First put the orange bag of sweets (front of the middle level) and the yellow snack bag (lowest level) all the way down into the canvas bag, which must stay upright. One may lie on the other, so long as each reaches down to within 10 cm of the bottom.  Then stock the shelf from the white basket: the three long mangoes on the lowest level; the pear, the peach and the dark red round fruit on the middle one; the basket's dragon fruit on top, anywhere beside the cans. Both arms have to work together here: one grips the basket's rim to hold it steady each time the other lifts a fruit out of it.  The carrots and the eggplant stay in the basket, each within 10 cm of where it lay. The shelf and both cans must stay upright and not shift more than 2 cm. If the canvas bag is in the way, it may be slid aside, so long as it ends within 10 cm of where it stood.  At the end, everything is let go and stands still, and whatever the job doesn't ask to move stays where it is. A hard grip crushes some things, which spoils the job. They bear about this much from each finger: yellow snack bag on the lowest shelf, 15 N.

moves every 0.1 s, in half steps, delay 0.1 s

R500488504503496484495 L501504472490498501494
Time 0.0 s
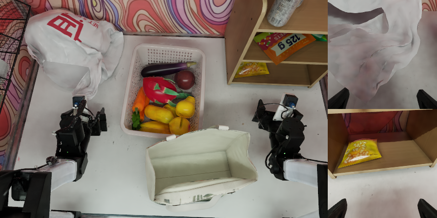C567 R600707345517534593598500482090 L442713342499547588600502500090

R502478508506494468495 L499508442480498501494
R503470512510490455490 L504496420476500501488
R503462516511490449492 L511486411476504503490
R503462516513490447488 L526480417476512503488
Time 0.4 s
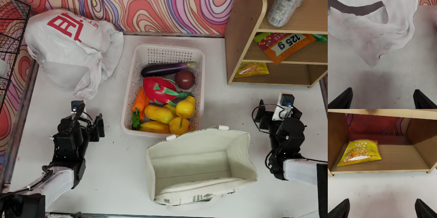C567 R600706346518531593598487486080 L442711335499552586600502499078

R503460516513490449491 L536484420474518505488
R501464516514492457494 L533494434474518505490
R501464514514494459490 L539480450480524505488
R499464516514494461494 L544456466486526505491
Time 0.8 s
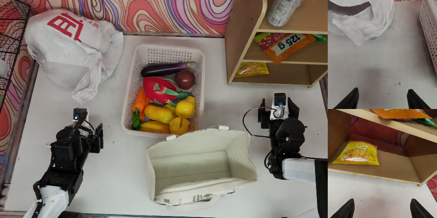C567 R600703347518525595594466491068 L447706325505557582600503492061

R499462516514492461495 L555432475494532504500
R499466514513494471500 L543444484496524502500
R497464514512494469494 L545450480494526502500
R497462516514492465491 L551454473490530505500
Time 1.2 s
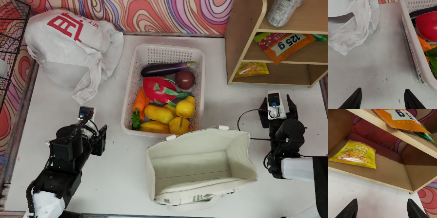C567 R600701348518520596587451494060 L454697322514559579598504479055

R497462518514492465493 L557440473492534504500
R497460520514490463488 L561428475494536502500
R495456520516490461491 L563428473492538502500
R493454522516488461495 L561438471490536505500
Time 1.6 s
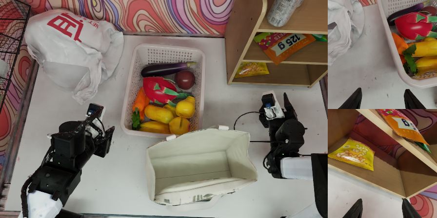C567 R599699349517517597578438497047 L462689319526562574593504464055

R495452524518488459491 L562442469488538505500
R497450524518488459494 L562446465486538505500
R499450524518490461495 L558448467486536505500
R497450524518490461490 L560444465486538505500
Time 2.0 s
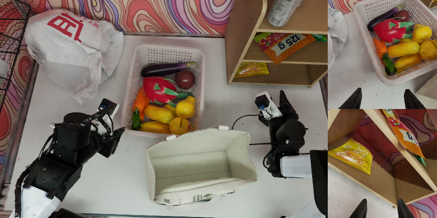C567 R598697350513512598566425500037 L472679316537566565585503448055

R497450524518490459494 L562444463486540505500
R499454522518490461500 L558448465488538505500
R499456522518490461500 L560446465488538505500
R499454522518488459500 L560444465490536505500
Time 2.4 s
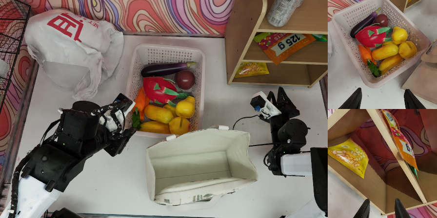C567 R597695352510507599551414501030 L481670313547570554575502433055

R497454522518488461500 L558446469490534505500
R497450522518488457500 L558448467490536505500
R495452522519486451500 L560450465488538507500
R495452524519486447500 L568452462490540507500
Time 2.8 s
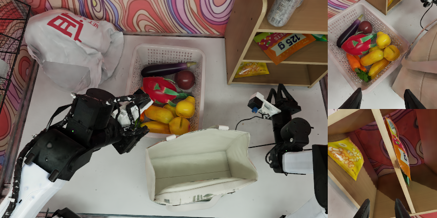C567 R597692354505503600534406501030 L491662310554573543562500422055

R495452524519484443500 L574456462490540507500
R495452522519484443500 L576468464492540506500
R495452522519484443500 L576476468494538508500
R499454520518488453500 L577490472495538510500
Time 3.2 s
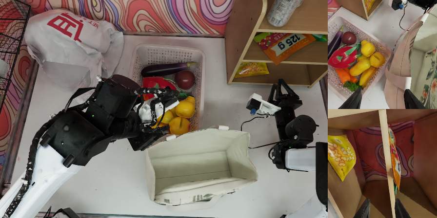C567 R596688356498498600509400498030 L504655307558575530546499411055

R505454520518492463500 L577498474495538510500
R505464516515496475500 L551500479496526508500
R503472514511498485500 L543506480496524508500
R503478510510498491500 L539502480498522506500
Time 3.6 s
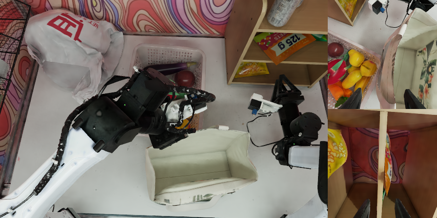C567 R596685358493494600493400494030 L516656305558579519532499405055

R503478510508498494500 L545500484498522506500
R503478510508498496500 L533502486498518504500
R505478510508500498500 L527502487498514504500
R504484508508500498500 L523498487498512502500
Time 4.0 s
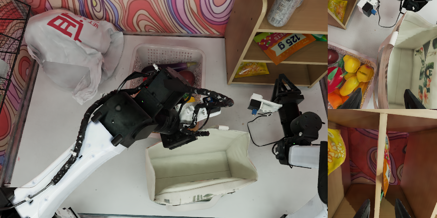C567 R596684358492493599491401492030 L522658304557581514524500403055

R504492504 L525494489498512500500
R502496502 L523496489498512500500
R500492500 L519498489498510500500
R500492500 L519496487498510500500
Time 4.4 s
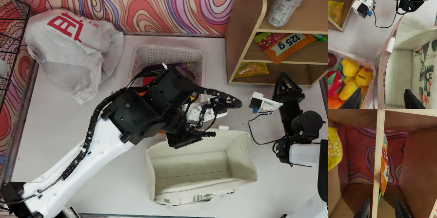C567 R596683359492492599490401491030 L525658305557582512521501402055

R500494500 L519494487498510500500
L517494489498510500500
L511494489496508500500
L505494488496506500500
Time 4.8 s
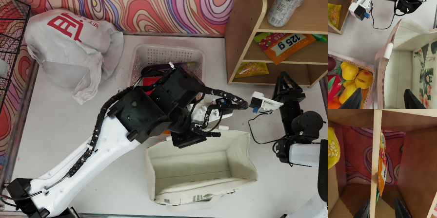C567 R596682359492490599490401490030 L528659305557582511518501402055

L503494486496506500500
L503494486498506500500
L503492488498506498500
L503494490
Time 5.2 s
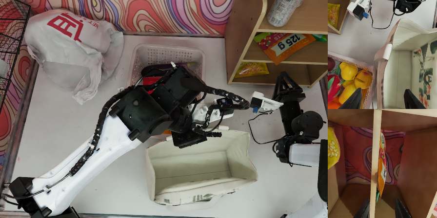C567 R596682359492490599490401490030 L528658304556582510517500401055

L502498494
L502500496
hold
hold
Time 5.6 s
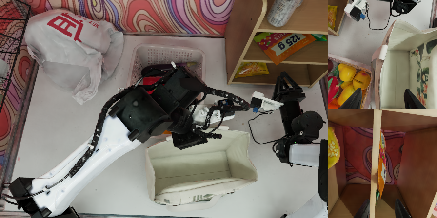C567 R596682359492490599490401490030 L529658303557582508515499401055

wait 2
R499500516 L504510504502500498500
R500500534502502502500 L508520506506500494500
R496502544 L508536504506500496500
R494512542500500502500 L502540500506500496500
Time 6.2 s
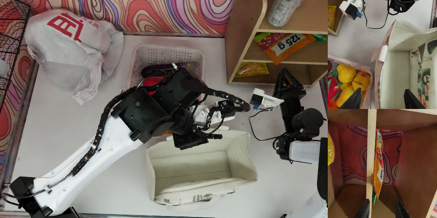C567 R597680362492488599490401487030 L529661303557582508515499401055

R494514534 L496528494506500494500
R492516532 L487522491506500494500
R490512533498500504500 L490506493506500494500
R490512533 L494494496506500494500
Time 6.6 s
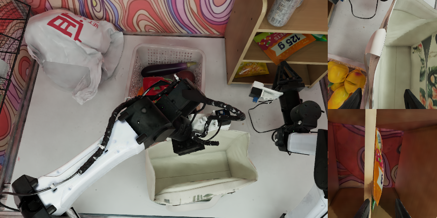C567 R597680368491485599489402484030 L528671302554584505515497401055

R493516522 L498484500508500494500
R495518512494502504500 L498486500506500494500
R494518506494502504500 L496486498506500494500
R494518504494502504500 L496486498506500494500
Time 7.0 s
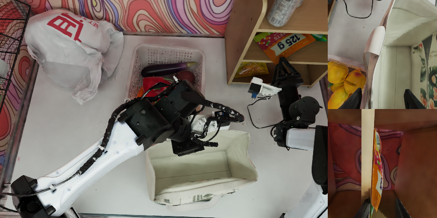C567 R597680371491484598489402483030 L528671302555583506514498401055

R494518504494502504493 L496488498504500496493
R494518504494502504493 L498490500504500498493
R494516504494502504486 L498498500502500500486
R494512504496500502486 L498502500500500500486
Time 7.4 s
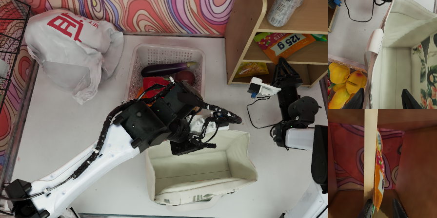C567 R597681371492485599489402484022 L528669301557582508514499401046

R496508502496500502488 L498502500500500500486
R498502500498500502492 L498502500500500500486
R500498500500500502494 L500500502500498500486
R500496500502500500495 L500500502500498500486
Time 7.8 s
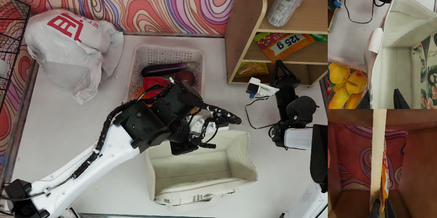C567 R596682372493487599490401486005 L528669301557582508514500401024

R500496500 L500500502500498500487
R500496500 L498500500500498500490
L498502500498498502492
R500496500502500500514 L498502500498500502495
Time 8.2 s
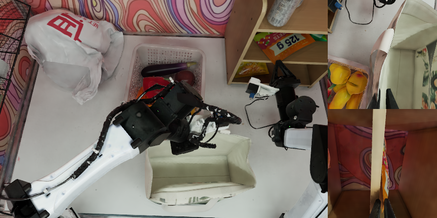C567 R596682372493487599491401486004 L528669301558581508514500401006

R500496500502500500496 L498502500498500502495
R500496500502500500495 L498502500498500502495
hold
hold
